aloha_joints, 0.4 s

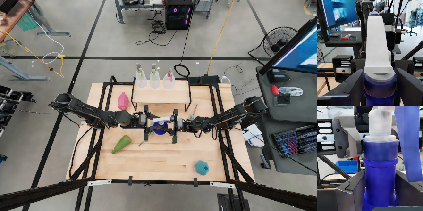R joints 17 90 43 51 20 -1, -67 0 274, 8 100 5, 100 -8 0, 29. L joints -13 83 52 29 -17 1, -67 1 310, 5 -100 -5, -100 -5 -2, 33. Camera -253 8 928, 42 1 -91, 1 -100 0
[-0.226, 1.454, 0.903, 0.506, -0.290, 0.013, 0.42, 0.292, 1.576, 0.746, 0.897, 0.351, -0.011, 0.37]

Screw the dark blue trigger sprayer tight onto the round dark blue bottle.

[-0.167, 1.435, 0.890, 0.509, -0.130, 0.019, 0.00, 0.234, 1.556, 0.725, 0.888, 0.191, -0.002, 0.00]
